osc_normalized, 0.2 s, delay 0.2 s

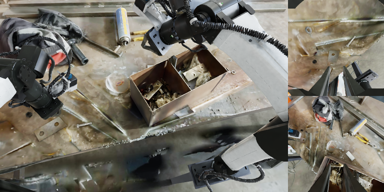R 377 -124 286, 50 42 -76, 63 -78 -1, 31. L 299 205 123, 6 -3 -100, -83 -56 -3, 31. Camera 3 -6 700, 43 -14 -89, -23 -97 4

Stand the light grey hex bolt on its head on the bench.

[0.025, -0.138, 0.011, 0.006, -0.015, -0.090, 0.33, -0.017, -0.065, -0.018, 0.036, 0.022, -0.098, 0.34]
